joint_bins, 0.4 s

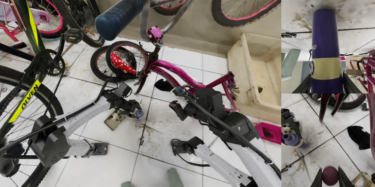R joints 26 53 63 -58 -9 -11, 213 -173 249, 51 43 -74, 65 -76 0, 25. L joints -38 96 65 -43 46 -112, 197 4 125, -28 -69 -67, 92 -38 1, 52. Camera 54 0 725, 43 -2 -90, -2 -100 1

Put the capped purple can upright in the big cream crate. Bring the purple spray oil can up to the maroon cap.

128 128 128 128 128 128 0 129 128 119 140 130 128 30
